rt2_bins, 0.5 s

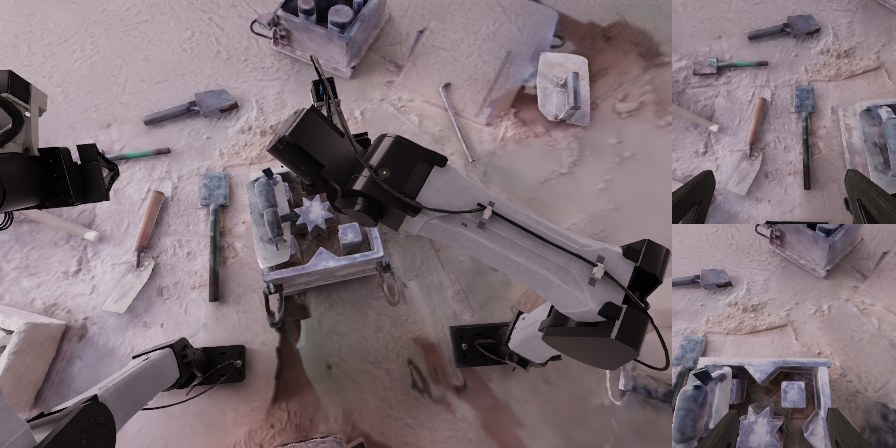R 325 19 273, 66 11 -75, 16 -99 -1, 61. L 278 360 348, 49 1 -87, 3 -100 1, 92. Camera 60 26 773, 28 -2 -96, -7 -100 0

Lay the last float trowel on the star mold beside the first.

0 147 84 125 124 128 121 83 128 128 128 128 128 128 0
